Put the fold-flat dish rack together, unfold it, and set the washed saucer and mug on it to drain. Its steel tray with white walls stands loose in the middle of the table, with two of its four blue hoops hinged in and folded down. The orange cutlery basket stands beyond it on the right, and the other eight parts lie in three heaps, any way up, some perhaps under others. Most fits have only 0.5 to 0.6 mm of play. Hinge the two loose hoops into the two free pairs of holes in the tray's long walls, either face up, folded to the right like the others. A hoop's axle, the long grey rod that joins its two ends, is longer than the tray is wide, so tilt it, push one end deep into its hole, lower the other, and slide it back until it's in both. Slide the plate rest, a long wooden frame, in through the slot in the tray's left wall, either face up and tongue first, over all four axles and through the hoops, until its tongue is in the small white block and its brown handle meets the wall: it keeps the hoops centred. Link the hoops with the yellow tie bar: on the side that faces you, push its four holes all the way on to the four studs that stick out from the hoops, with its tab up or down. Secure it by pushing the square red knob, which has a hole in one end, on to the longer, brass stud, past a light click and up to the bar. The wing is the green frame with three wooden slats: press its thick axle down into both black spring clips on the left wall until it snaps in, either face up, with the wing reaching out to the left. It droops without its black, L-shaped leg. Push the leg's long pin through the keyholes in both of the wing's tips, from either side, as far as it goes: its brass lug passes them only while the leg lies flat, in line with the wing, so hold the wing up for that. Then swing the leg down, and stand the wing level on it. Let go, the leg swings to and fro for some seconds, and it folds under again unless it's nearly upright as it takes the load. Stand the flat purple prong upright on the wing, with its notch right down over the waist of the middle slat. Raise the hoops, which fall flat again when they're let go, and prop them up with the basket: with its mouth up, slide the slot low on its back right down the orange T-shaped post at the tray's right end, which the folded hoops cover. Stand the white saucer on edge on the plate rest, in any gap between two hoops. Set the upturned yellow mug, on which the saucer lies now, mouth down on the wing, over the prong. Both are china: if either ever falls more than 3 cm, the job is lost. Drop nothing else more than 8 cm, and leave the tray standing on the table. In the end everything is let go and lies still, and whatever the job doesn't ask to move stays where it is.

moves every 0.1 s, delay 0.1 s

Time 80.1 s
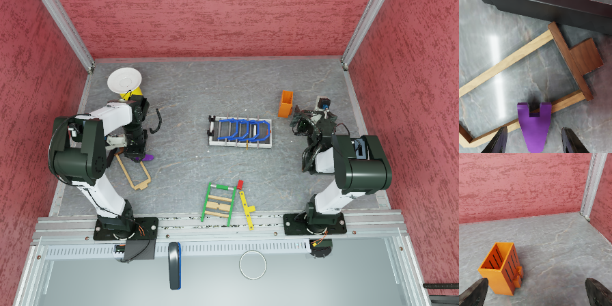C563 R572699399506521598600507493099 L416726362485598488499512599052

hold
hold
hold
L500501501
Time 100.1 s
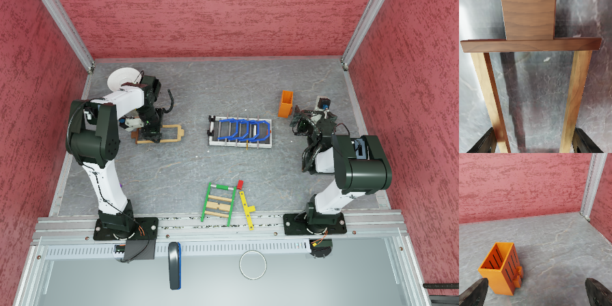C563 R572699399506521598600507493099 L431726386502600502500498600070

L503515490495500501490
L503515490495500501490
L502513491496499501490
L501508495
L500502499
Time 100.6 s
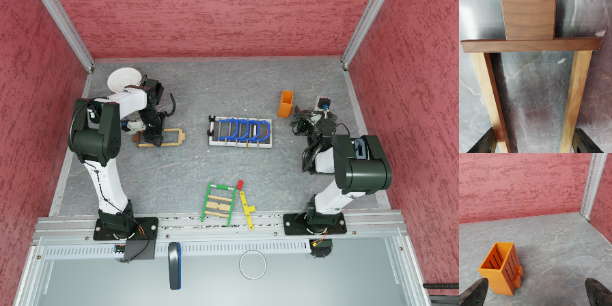C563 R572699399506521598600507493099 L431729383502600498500502600070

hold
hold
R496499499498493497500 L500500500500500500514
R492499497495487494500 L500500500500500500514
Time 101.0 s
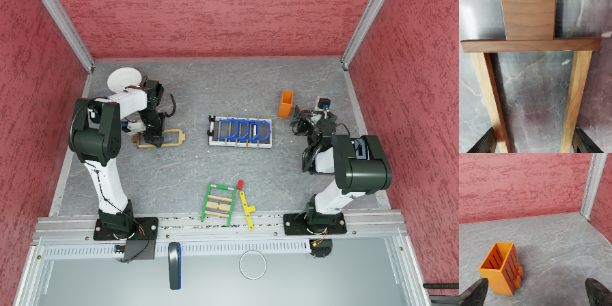C563 R572699399505521598600506493099 L431729383501600498499502600070

R486498496493480492500 L500500500500500500513
R483499496492477491500
R479503497490475490500
R477509495489474490500
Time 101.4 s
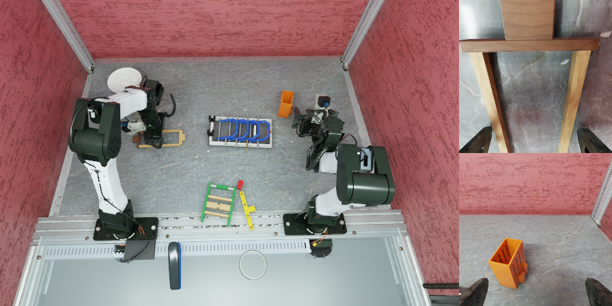C563 R570696398490525596599499510099 L431729383502600498499502600083

R477512493488473490500
R478512492488473490500
R478511492489473490495
R478510491489473490495
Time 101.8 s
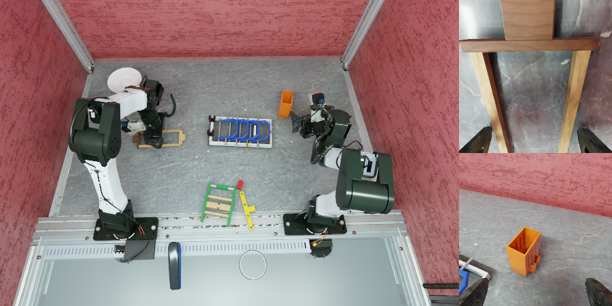C563 R565698398472536589594491533097 L431729383502600498499502600083

R478511489489473491482 L498485500500502500500
R479512488489474491484 L496470500501504501500
R483512489491480494491 L496469500501504501500
R482515488490479494491 L495470503505511500500
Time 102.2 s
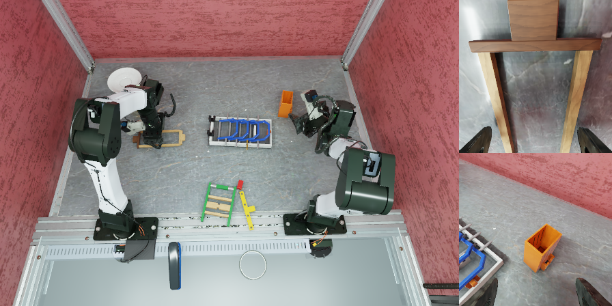C563 R560698397457545578583485554079 L431727383501600496500504600083

R481518487489478494492 L493475503507518500500
R481516488489476493495 L492480502508523500500
R480515487489474493500 L491485501509526501500
R480517485488474493500 L490488503510527501500
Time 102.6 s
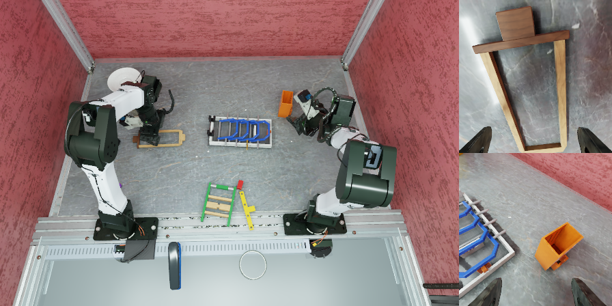C563 R557701397448555566570483570071 L431723382501600500519500598083

R480519482487474493500 L489488507511527500500
R478520480487473493500 L489487510512528500500
R477519479487473493500 L490487510513528500500
R478519478487473494500 L492487510513528500500
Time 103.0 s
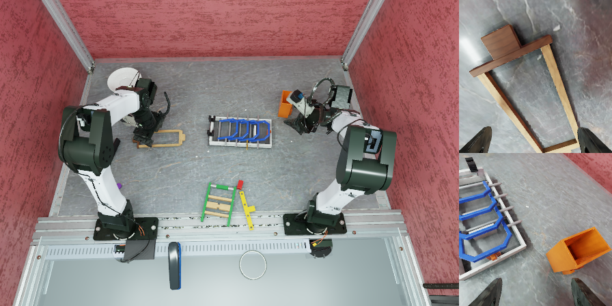C563 R553705396441565548550483585071 L428723382502600505543495590083

R479519478487473494500 L492487510513529499500
R480520477486474494500 L492487511513529499500
R480521475485474493500 L492487511513529499500
R483528475485476493500 L493487510513529499500
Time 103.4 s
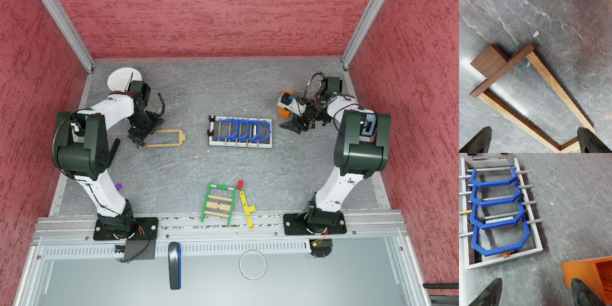C563 R548709396438572530529485595071 L426723381504599509562490578083

R486535475486478493500 L494486511514529499500
R491528477488485495500 L494486511514529499500
R495517480490491497500 L493486511514529500500
R498504485493495499500 L493486511514529500500
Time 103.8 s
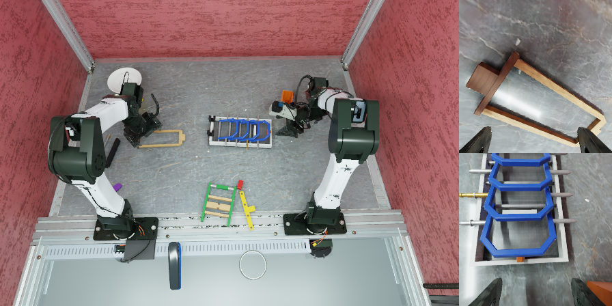C563 R544718392439579512510492599071 L424722381508599514579485559083

R499501489495497500500 L493486511514529500500
R498501489494498501500 L494486511514529499487
R498502488494498501500 L494486511515530499487
R498502490494499501500 L495485510515530499476
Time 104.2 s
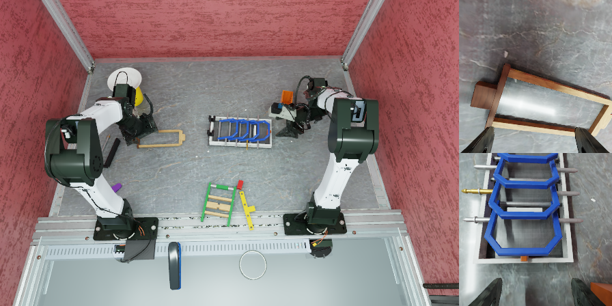C563 R544718391440579510507493599071 L422722381514597518593481533071

R498502492495499501500 L495485510515530499483
R498501495497500501500 L495484510515530499484
R499500497 L495485510515530499492
L495485509515530499495
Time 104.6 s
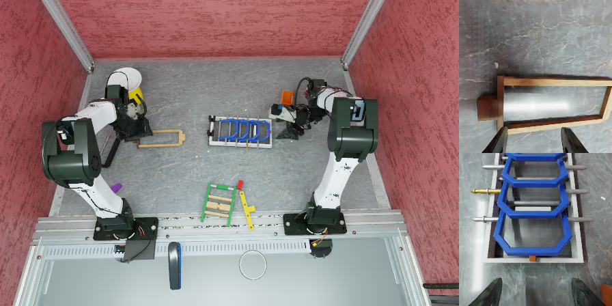C563 R544719390440580507506496600071 L420721381519596520597479509049

L495486509515530499500
L495486508515530499500
L495487508514530499500
L495487508513530499500
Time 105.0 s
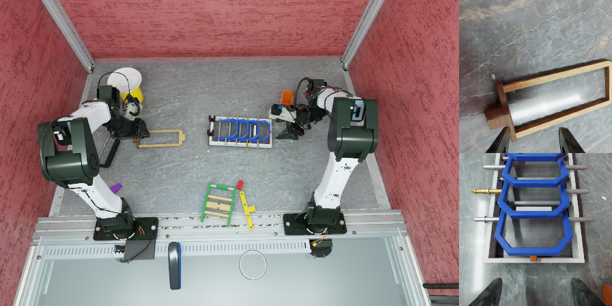C563 R544719389440580506506497600071 L418720381526594522595479479047

L496487508513530499500
L495489508513530499500
L496490506512530498500
L496490506512530498500
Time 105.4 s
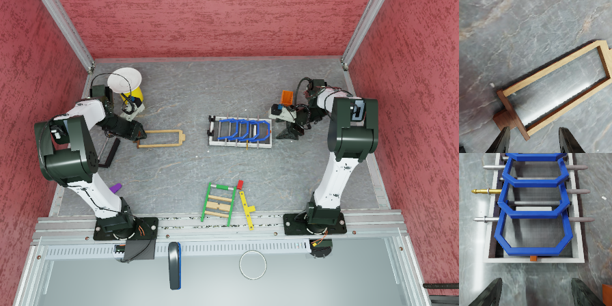C563 R544719389440580506506497600071 L416719381531593521586482453047

L496489506512530498500
L496489506512530498500
L496490505512529498500
L495490504511529497500
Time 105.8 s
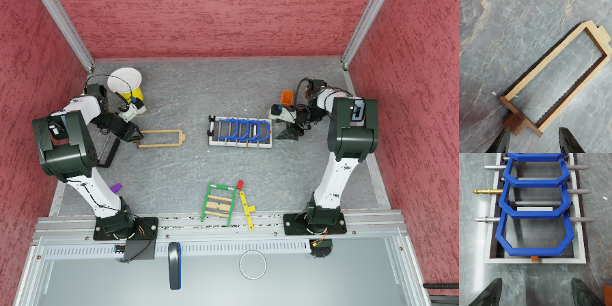C563 R544719389439579506506497600071 L415719382536591519570486430047

L496490503511529497500
L495490504511529497500
L496490502511529497500
L496490502511529497500
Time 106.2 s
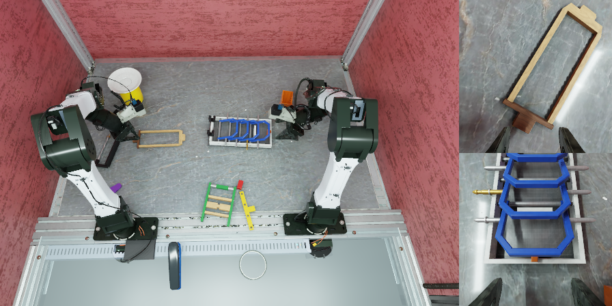C563 R544719389439579506506497600071 L413718382541590514549492413047

L496490501511529496500
L496491501510529496500
L496491500510528496500
L498495499508523496500
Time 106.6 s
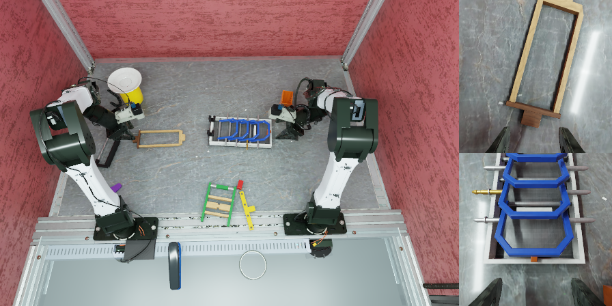C563 R544719389439579506506497600071 L411718383543590510527497404047

L499498499507517496500
L499501499505512496500
L499502501505510496500
L498502502504508497500
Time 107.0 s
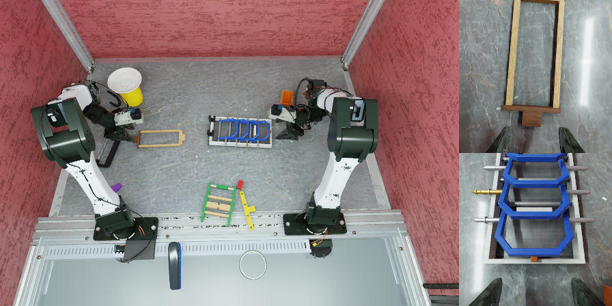C563 R544719389439579506506497600071 L410720381545589505509501400047

L498502503504507497500
L498499503504505497500
L498496504504503497500
L498494504504501497500
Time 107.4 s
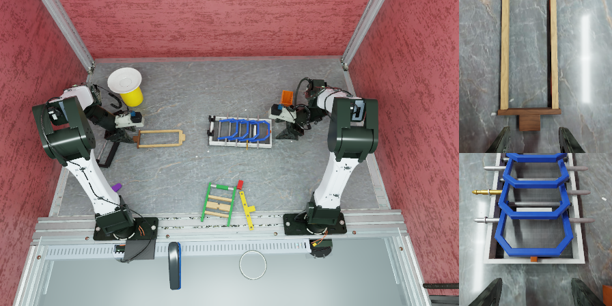C563 R544719389439579507506496600071 L411722381546589503503502400047

L498494504503500497500
L498494504503500497500
L498494505503500497500
L499494504502500498500
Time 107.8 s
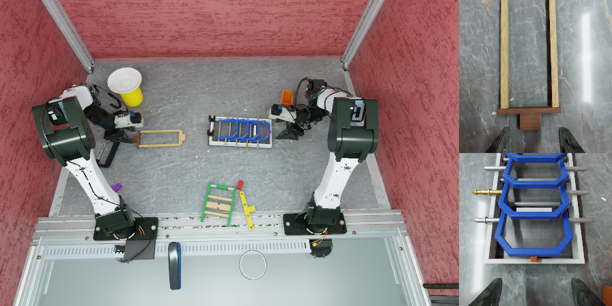C563 R544719389439579507506496600071 L410721381547588504502504400047

L501496503
L502498500
L502499499
hold
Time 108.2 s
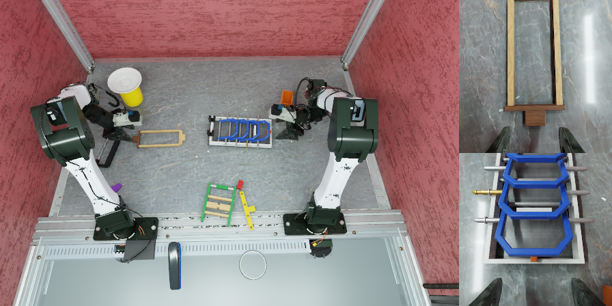C563 R544719389439579507506496600071 L410720382548588506502505400047

hold
hold
hold
R499506501 L502507501501500500500
R498511501 L503513502
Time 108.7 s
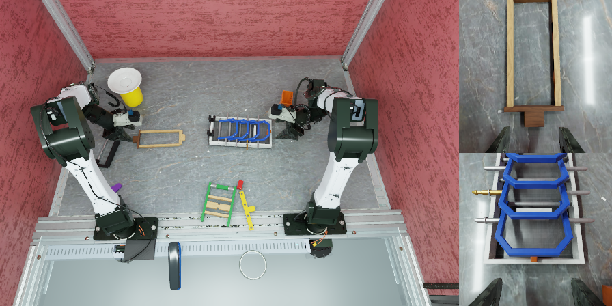C563 R544719389439579507506496600071 L410720382548587505502505400047

R498514502500501500500 L504517503502500501500
R498513502 L504516502
R498513501 L502514501
R497513501498501500500 L502513501
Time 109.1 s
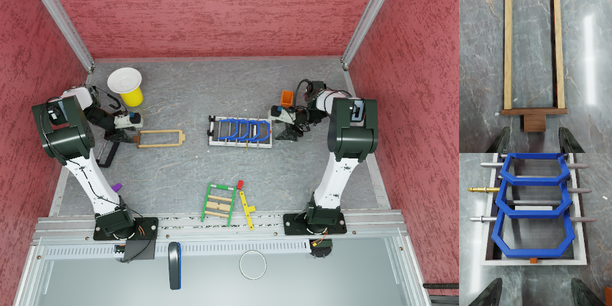C563 R544721390439579509507494600071 L410723383548587506502506400047

R496514499497501500500 L503514499
R496514499496501500500 L503515498499499500500
R497514498496500500500 L503512499
R496514498496500500500 L502508500
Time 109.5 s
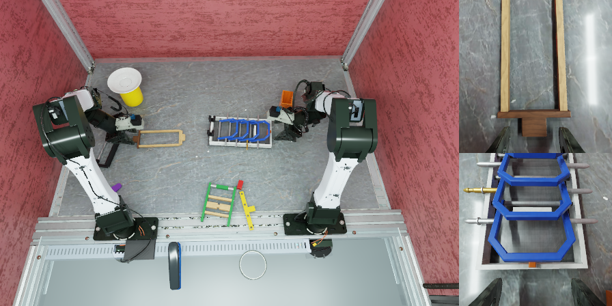C563 R543722390439579509507495600071 L410726382548587506503506400047

R495513497496500500500 L503505500
R496512497496500500500 L503504500
R497511497496500500500 L503504499
R499511498497500500500 L503504499
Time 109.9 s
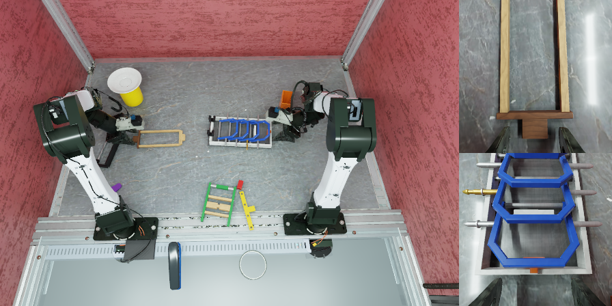C563 R542722389439579508507495600071 L410727382548588506503506400047

R499511498497500500500 L503503499
R499511498497500500500 L502502500
R499510498497500500500
R499509498497500500500
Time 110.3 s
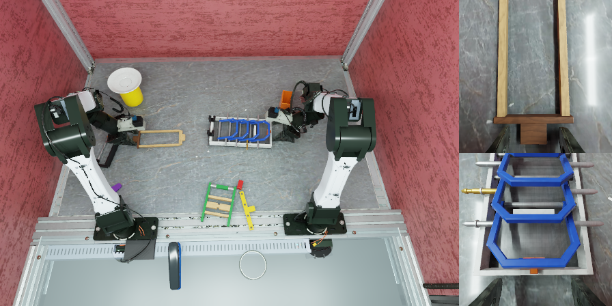C563 R542723389439579508507496600071 L411728382548588506503505400047

R500505499
R500502500
hold
hold
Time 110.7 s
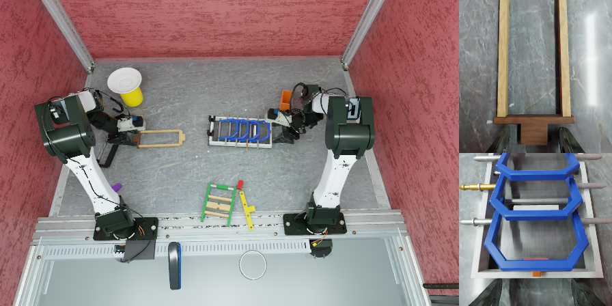C563 R541725389439579506507498600071 L411728382548588507503506400047

hold
L500501501
L499503501501501500500
L500504501
L500506500
L500505499
L500504500
L500503500500500500460
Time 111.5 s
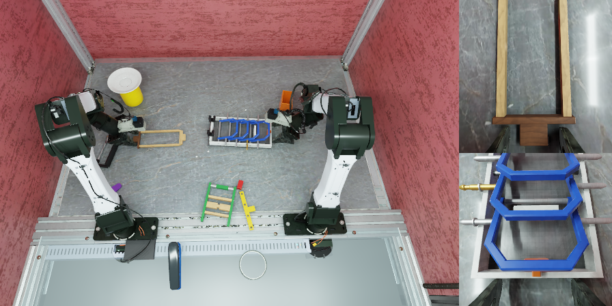C563 R541725389439579506507498600071 L411729382548588507503506400047

L500503500500501500460
L499503500500501500473
L499503500500501500476
L499503500500501500476
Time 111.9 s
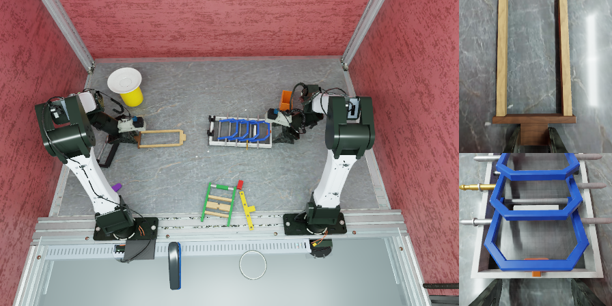C563 R541725389439579506507498600071 L411729382548587507504506400025

L499503500500501500476
L500494497498500500490
L502485493496500499490
L499471496498500500490
L496458502501499501490
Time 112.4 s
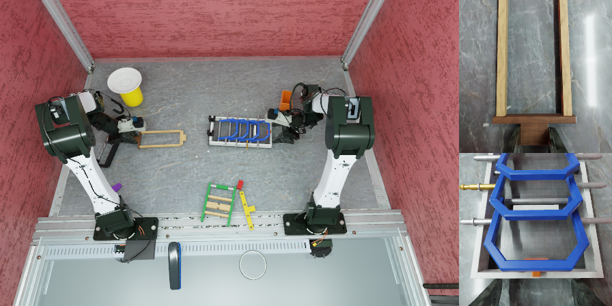C563 R542725389439579506507498600071 L411728381549587505503504400025

L496462504
L497469502503500501490
L499478498
L499483498
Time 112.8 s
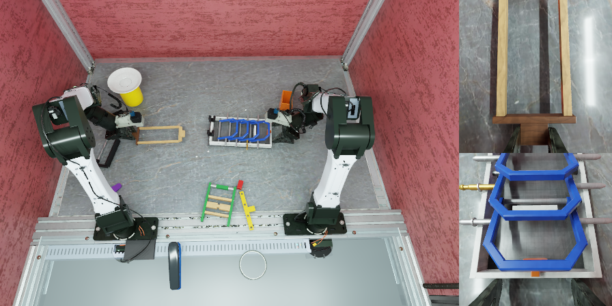C563 R542725389439579506507498600071 L411722382549587505503504400025

L499483500
L499483501
L498485502
L498488502
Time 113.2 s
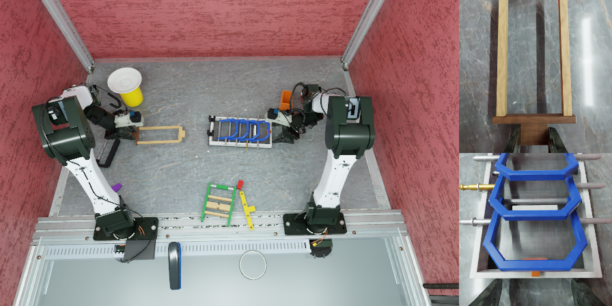C563 R542725389439579506507498600071 L411720382549587506503505400025

L499495500
hold
L499502499
hold
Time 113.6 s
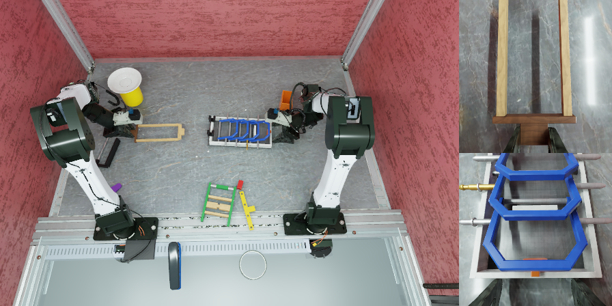C563 R542725389439579506507498600071 L411718382548587507503506400025

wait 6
L511503510499503500490
L521504520499505500490
L525505525499506500490
L530510527497507499490
L529512523496505499490
L525512521496504499490
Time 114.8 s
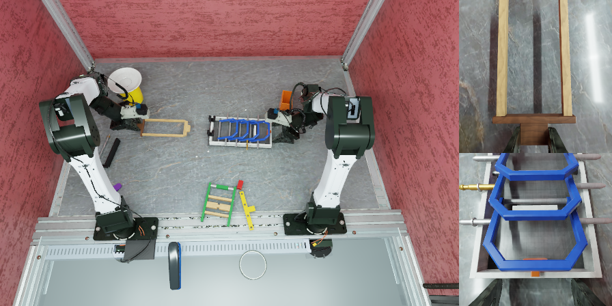C563 R542725389439579506507498600071 L418718391548588505494509401025

L525512513496502499490
L523513506496500499490
L521514502496499499490
L516514503497498499490
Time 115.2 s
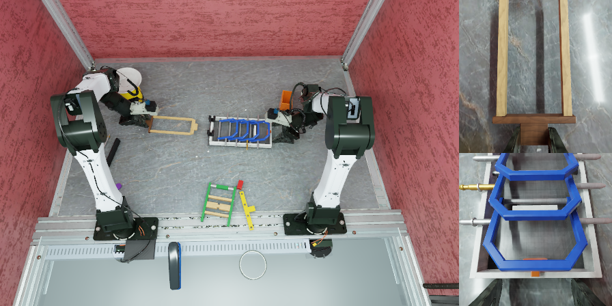C563 R542725389439579506507498600071 L424720395548588502491508401025

L515513501497498499490
L514512500497499498490
L515511499497499498490
L516509500497500498490
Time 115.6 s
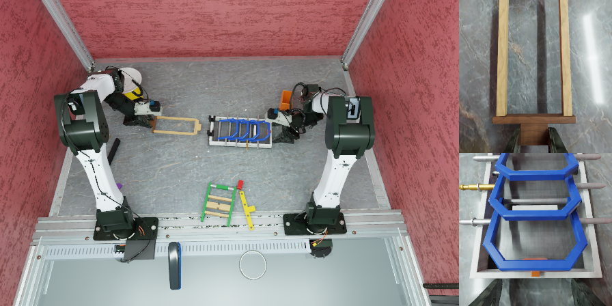C563 R542725389439579506507498600071 L426721395548588502492507401025

L517509499497500498490
L516508500
L512508500
L509507500
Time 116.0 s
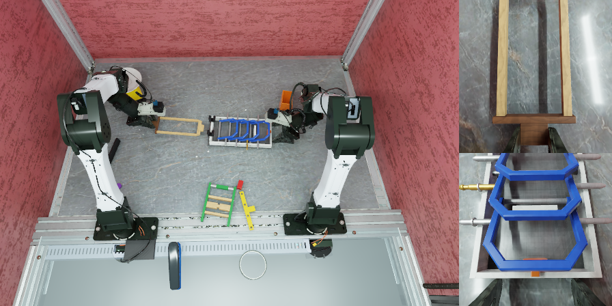C563 R542725389439579506507498600071 L429721394548588501491506401025

L508507500
L508507501
L508507501
L507506500
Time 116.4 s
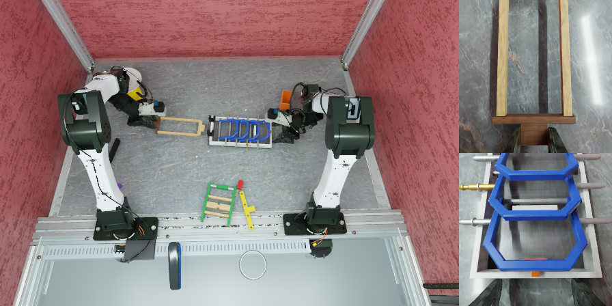C563 R542725389439579506507498600071 L429721394548588501491506401025

L505506500
L502504500
L501502500
hold
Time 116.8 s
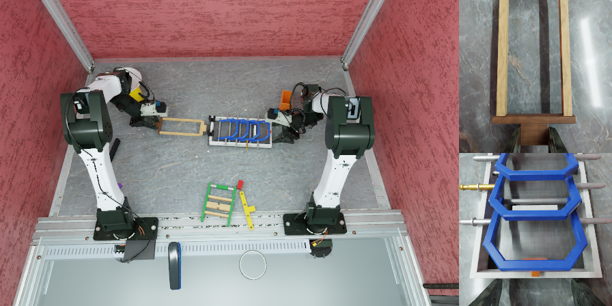C563 R542725389439579506507498600071 L431723394550587500492504400025

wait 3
L501499500
L501500500
L502499500
L502499500
L502499500
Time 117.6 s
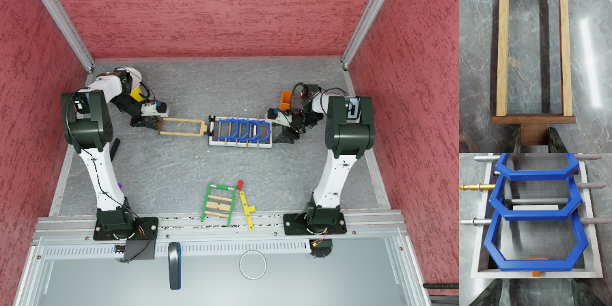C563 R542725389439579506507498600071 L431723394550587500492504400025

hold
L502499500
hold
L502499499
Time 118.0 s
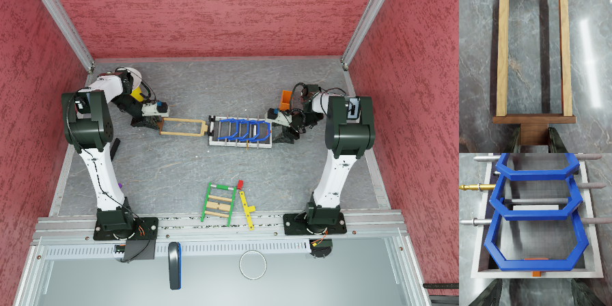C563 R542725389439579506507498600071 L432723394550587499491504400025

L502499499
L502499500
L502497501
L502497501501499501490
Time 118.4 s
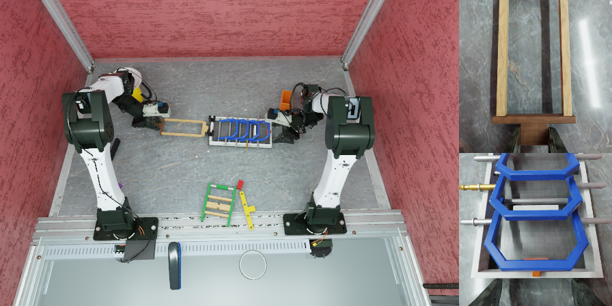C563 R542725389439579506507498600071 L433724394550587499491504400025

L502497500
L502497500
L501496500
L500495501
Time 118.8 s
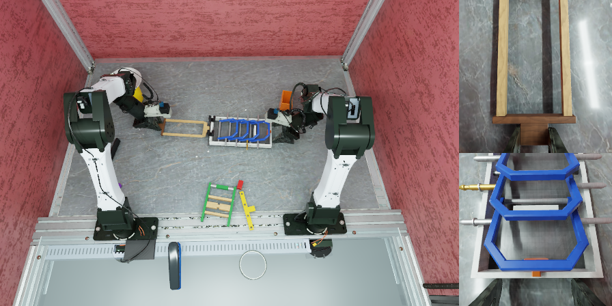C563 R542725389439579506507498600071 L434724394550587498492503400025

L500495501
L500494501
L499494502
L499494502
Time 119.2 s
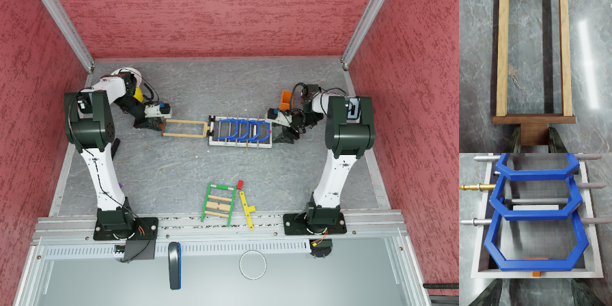C563 R542725389439579506507498600071 L434724394550587499492503400025

L499494502
L499494502
L499495501
L499497501
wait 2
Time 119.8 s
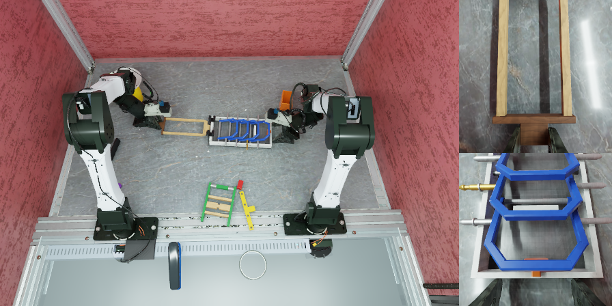C563 R542725389439579506507498600071 L434723394549587500492505400025

hold
hold
hold
hold
L501501499
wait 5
L501501500
L501501501
L502500501
L502500500
L503500500
